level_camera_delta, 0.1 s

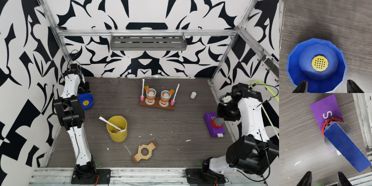R 459 693 405, 6 98 16, 93 0 -35, 35. L -367 765 635, -8 96 28, 97 1 24, 53. Camera 883, 1 77 64, 100 -1 0

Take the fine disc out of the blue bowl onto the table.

R500500500500500500501 L482543481487495496501
